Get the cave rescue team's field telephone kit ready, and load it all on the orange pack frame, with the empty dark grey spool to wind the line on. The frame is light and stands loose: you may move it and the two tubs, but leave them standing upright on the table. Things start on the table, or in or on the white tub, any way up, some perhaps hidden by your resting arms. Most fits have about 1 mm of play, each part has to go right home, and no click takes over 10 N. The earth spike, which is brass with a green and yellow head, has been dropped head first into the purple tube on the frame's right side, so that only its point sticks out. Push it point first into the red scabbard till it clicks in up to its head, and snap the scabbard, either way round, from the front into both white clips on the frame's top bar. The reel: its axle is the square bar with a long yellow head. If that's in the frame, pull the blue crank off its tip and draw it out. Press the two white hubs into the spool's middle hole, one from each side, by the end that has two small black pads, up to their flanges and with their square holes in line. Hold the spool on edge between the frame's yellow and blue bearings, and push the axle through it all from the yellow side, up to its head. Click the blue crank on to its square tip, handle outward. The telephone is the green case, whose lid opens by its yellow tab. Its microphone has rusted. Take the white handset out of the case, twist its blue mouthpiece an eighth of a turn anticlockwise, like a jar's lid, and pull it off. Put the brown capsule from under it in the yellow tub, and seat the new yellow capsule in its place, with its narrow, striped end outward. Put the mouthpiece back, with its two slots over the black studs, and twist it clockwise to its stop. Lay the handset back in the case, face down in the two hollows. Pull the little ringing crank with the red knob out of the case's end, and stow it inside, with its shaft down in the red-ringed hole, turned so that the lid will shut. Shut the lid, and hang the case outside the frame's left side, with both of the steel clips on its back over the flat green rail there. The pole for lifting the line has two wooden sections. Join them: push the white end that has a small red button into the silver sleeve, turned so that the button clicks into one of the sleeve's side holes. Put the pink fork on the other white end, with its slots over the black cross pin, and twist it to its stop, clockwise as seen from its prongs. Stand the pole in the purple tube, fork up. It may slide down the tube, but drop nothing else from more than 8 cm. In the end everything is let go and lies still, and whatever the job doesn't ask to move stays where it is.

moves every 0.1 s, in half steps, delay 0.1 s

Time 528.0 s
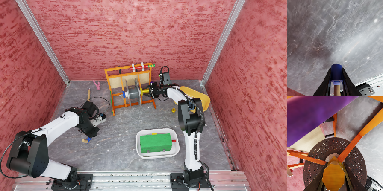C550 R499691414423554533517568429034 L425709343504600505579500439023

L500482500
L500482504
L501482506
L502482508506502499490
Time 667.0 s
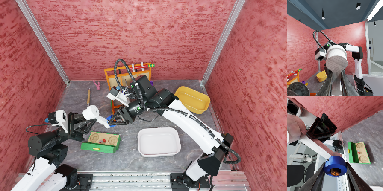C550 R465633323414543474505559580046 L456615319587455522527506404018

R499504506 L498500508494498499490
R499504506 L498502508494498499490
R499504506 L498502508494498499490
R499504506 L498500508494498499490
R499504506 L498500508494498499490
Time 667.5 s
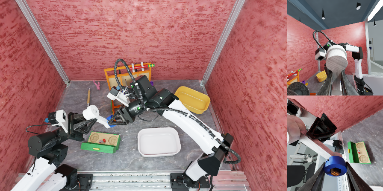C550 R465632323414543474506560580046 L456615319587455522527506404018

R499504506 L498500508494498499490
R499504506 L500500507494498499490
R499504506 L498500508494498499490
R499504503 L499500506
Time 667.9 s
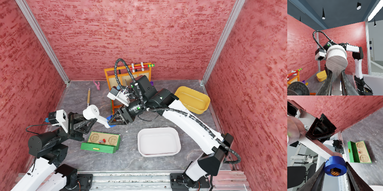C550 R465633324414544474507561579046 L456615319587455523528505404018

R499504503 L500500504
R507500503 L500500504
R512498504
R520494506
R526492508
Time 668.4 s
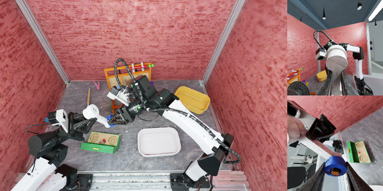C550 R465633324414544475508561579046 L456615320586455523528504404018

R533486508
R536484506
R530486503
R527488495498494501490
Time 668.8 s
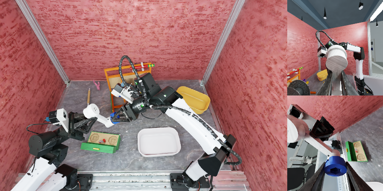C550 R469631327413544478510560580046 L456616320586456525529503404018

R524488490498492501490
R523486491498492501490
R522484489498492501490
R522486489497492502490
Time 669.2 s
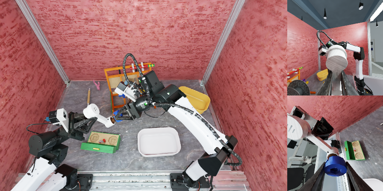C550 R472630328413544479510559580046 L456616320586456525529502404018

R520492490496492500490
R515496491496492500490
R509496488496492500490
R506498487494494501490
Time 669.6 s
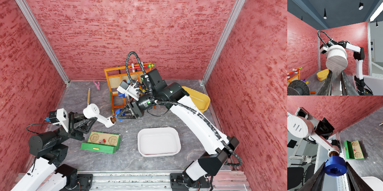C550 R474628328413544478510558581046 L456616320586456525529502404018

R504500488494494501490
R504500491494494501490
R504500491494494501490
R504500491496494500490
R504502491496494500490
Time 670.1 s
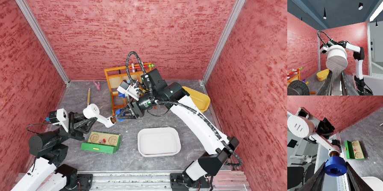C550 R475628328413544478509558581046 L456616320586455524528503404018

R504502491496494500490
R504502491494494499490
R504502491494494499490
R504500491493494500490
R502500492496496500490
R502500492496496500490
R503500493496496500490
R502500492496496500490
R502500492496496500490
R502500492496496500490
R502500492496496500490
R502500492496496500490
R502500492496496500490
R503502493496496500490
